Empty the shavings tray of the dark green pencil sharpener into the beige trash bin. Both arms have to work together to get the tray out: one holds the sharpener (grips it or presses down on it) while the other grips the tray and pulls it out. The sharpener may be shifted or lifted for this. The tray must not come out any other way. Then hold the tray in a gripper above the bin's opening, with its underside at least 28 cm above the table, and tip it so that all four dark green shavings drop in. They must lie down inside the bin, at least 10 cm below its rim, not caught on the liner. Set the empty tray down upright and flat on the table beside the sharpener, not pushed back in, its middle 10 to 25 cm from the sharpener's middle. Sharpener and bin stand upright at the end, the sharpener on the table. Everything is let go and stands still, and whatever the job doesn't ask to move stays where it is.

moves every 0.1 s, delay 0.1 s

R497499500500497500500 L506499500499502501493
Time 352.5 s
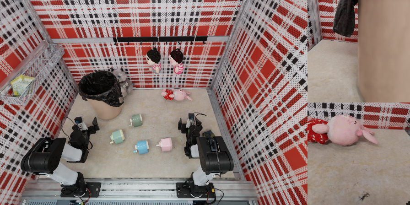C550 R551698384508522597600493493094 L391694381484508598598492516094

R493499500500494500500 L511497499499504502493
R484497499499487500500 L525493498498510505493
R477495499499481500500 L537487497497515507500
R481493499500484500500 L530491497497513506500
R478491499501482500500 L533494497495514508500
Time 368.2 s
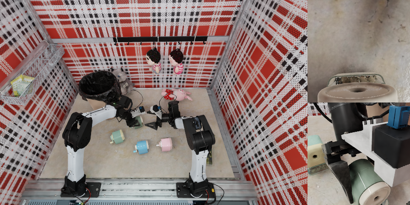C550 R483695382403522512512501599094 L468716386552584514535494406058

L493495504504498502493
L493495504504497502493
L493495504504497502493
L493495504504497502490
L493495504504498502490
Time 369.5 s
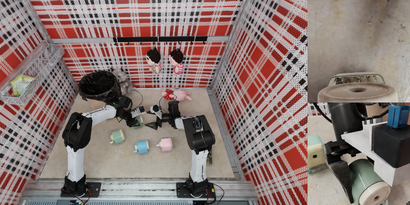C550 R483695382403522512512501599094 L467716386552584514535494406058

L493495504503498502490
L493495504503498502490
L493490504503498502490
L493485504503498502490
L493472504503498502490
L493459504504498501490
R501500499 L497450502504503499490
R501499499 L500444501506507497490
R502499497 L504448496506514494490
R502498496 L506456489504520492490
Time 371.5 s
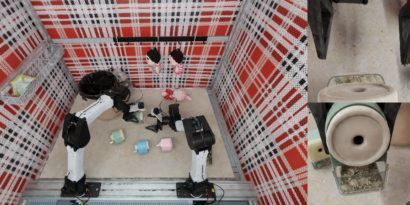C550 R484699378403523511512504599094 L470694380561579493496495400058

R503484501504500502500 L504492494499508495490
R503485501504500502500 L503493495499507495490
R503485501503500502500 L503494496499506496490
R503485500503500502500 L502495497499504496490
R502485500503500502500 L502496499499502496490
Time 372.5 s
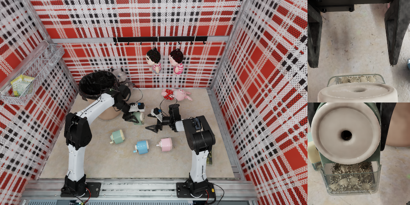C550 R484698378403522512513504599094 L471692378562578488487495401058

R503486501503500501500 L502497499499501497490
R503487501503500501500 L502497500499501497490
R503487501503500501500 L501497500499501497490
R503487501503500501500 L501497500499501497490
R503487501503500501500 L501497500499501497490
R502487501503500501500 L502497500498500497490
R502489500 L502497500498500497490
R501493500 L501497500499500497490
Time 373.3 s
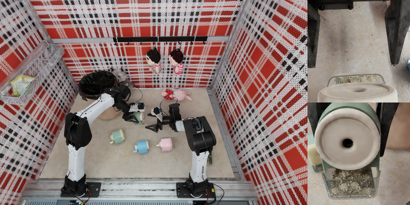C550 R484696378403521512513501599094 L471692378562577487486495401058

R501496500 L501497500
R500497500 L501497500
R500497500 L501497500
R501497500 L501497501
R501497500 L501497501
R501497500 L500498501
R500497500 L501498501
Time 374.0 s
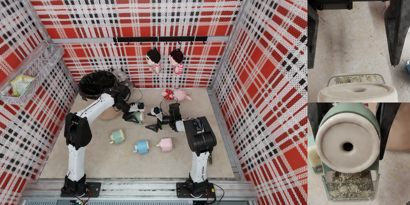C550 R484696378403521512513501599094 L471692378563576487486494401058

R501497500
R501497500 L501498501
R501497500 L501498500
R500497500
R500497500
R497497498
R494497497501500502500
R493497498
R491498498
R489498499
R491500500501501501500
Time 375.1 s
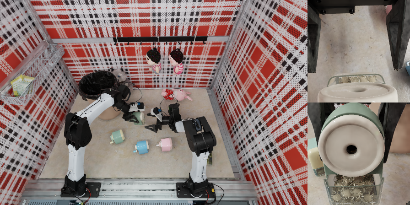C550 R482695377403520512513501599094 L472691378564576486486494401058

R493501501
R493503502
R495504502
R496504502
R497505502
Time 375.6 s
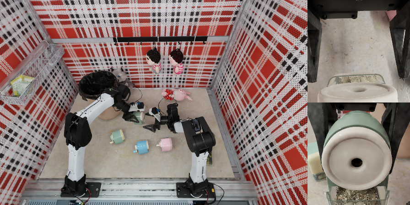C550 R480694377403519512513500599094 L472691378564575487486494401058

R498506502
R498506502
R498506502
R498506501
R498506501
R498506501
R498506501
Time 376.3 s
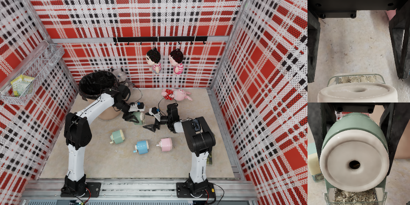C550 R480693377403518513513499599094 L472691378564575486486494401058

R498506500
R498506500
R498506501
R497507499
R497508498497501498500
R497508498497501498500
R498508498497500498500
R499507499
R499507499
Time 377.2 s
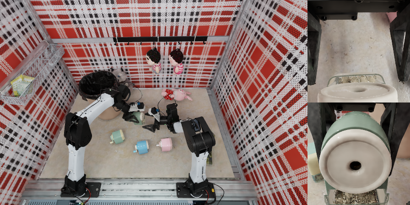C550 R480694377403519513513500599094 L472691378564575486486494401058

R499506499
R499505499
R499505500
R499505500
R499505500
R499504500
R499504500
R499504500
R499504500
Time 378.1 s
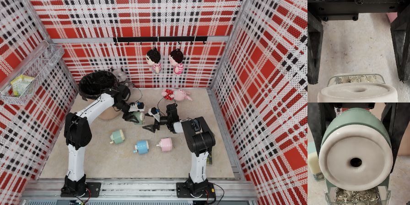C550 R480695377403520513513502599094 L472691378564575486486494401058

R499504500
R499504500
R499503500
R499504500
R499504500
R499504500
R499504500500500500493
R499504500500500500493
R499503500500500500486
R499503500500500500486
R499503500500500500486
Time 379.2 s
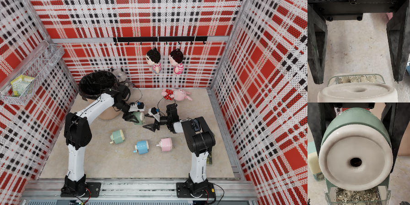C550 R480695377403520513513502599076 L472691378564575486486494401058

R499504500500500500486
R499503500500500500486
R499504500500500500486
R499504500500500500486
R499503499500500500486
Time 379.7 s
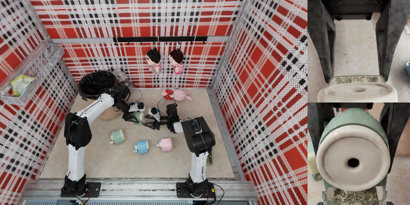C550 R480695377403520513514501599054 L472692377564576486486494401058

R499503499500500500486
R499503499500500500493
R499503499500500500493
R502503498499500500493
R504502498
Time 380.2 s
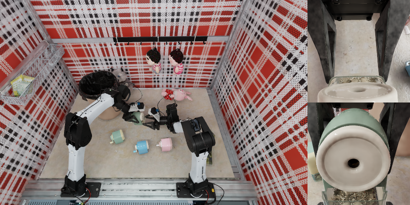C550 R479695377403520514514501599054 L472692378564576486486494401058

R510501497
R515499497
R522497494
R529495493
R533494492
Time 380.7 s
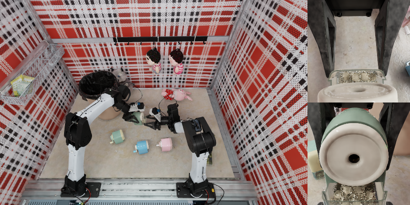C550 R483694377403520514514501599054 L472692378564576486486494401058

R533493492
R524495493
R522495492
R519493491
R519489491501497501490
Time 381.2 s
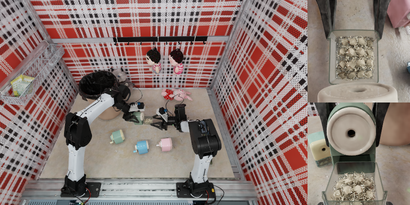C550 R493695376404522515516503599054 L472692378564575487486495401058

R518487492502497502490
R514487493502497502490
R512486494502497502490
R511484495502497503490
R511481497503497503490
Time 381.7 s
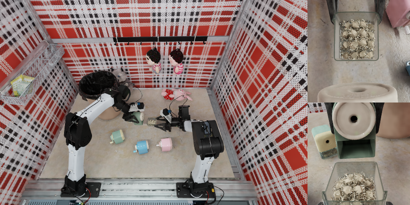C550 R498696374404523514516505599054 L472692378564576486486494401058

R512480498503497503490
R509480498504497503490
R506481498503497503490
R503483497503498503490
R502482498503498504490
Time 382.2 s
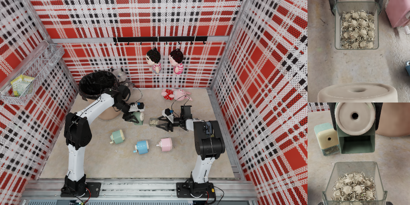C550 R500695374404524513515504599054 L472692378564576486486494401058

R502482499503498504490
R502482499503498504490
R502483499503498504490
R502483499503498504490
R502483499503498504490
R502483499503498503490
R502483499503498503490
R503485500503499503490
R503486500503499503490
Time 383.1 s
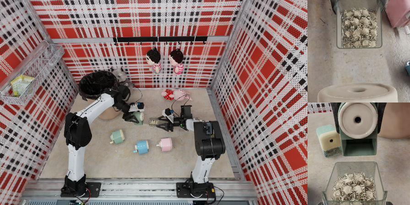C550 R500694374403523513514504599054 L472692378564576486486494401058

R503488501502499502490
R502488500502499502490
R502488501502499502490
R502488501502499502490
R502488501502499502490
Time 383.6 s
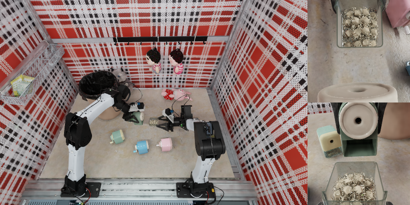C550 R500694374403522513514504599054 L472692378564576486486494401058

R502488501502499502490
R502488501502499502490
R502488501502499502490
R502489501502499502490
R501493500
R500497499
hold
